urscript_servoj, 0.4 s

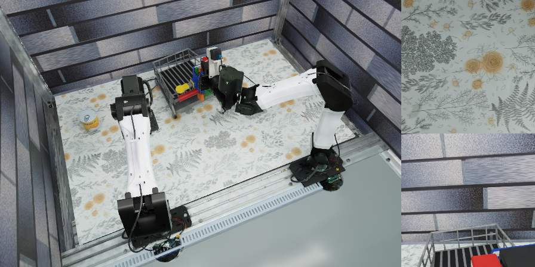R joints 55 97 62 37 51 3, 380 -3 285, 100 6 0, 6 -100 -8, 0. L joints -11 62 73 -76 -4 -10, 225 274 232, 43 0 -90, -1 -100 0, 12. Camera -344 303 955, 55 -22 -81, -38 -92 0
servoj([0.9523, 1.6915, 1.0753, 0.6399, 0.8971, 0.0531]) # right
rq_move(255) # right
servoj([-0.1902, 1.0788, 1.2758, -1.3302, -0.0685, -0.1722]) # left
rq_move(222) # left

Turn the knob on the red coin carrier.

servoj([0.9889, 1.7695, 1.0966, 0.7534, 0.9351, -0.2559]) # right
rq_move(223) # left
